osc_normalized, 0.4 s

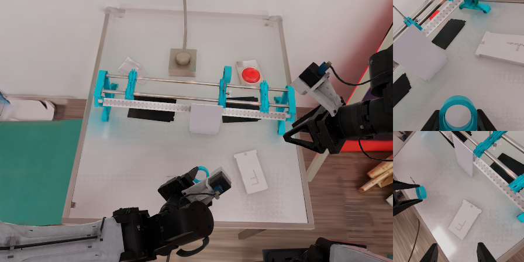R 246 -242 204, 19 60 -78, 68 -65 -33, 42. L 191 -60 81, 74 -44 -51, -66 -62 -43, 39. Camera 11 -17 701, 43 -6 -90, -3 -100 5

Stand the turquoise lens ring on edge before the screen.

[-0.033, 0.152, -0.122, 0.129, -0.006, 0.269, 0.12, 0.064, -0.148, 0.077, -0.013, -0.281, -0.117, 0.41]
